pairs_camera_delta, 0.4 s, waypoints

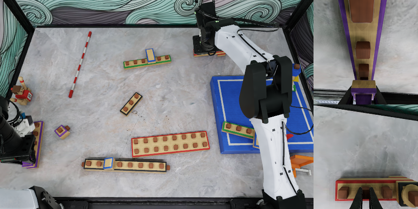R 196 -227 875, 13 -6 99, 99 -9 -14, 13. L -397 172 672, 3 68 74, 99 -10 5, 31. Camera 717, 0 -45 -89

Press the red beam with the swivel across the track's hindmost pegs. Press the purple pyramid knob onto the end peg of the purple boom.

R: position x=+0 y=+0 z=+0 rotation rx=+0.1 ry=+0.0 rz=+0.0 grip=-13 | L: position x=+0 y=+3 z=+11 rotation rx=+0.1 ry=+0.2 rz=-0.6 grip=-13
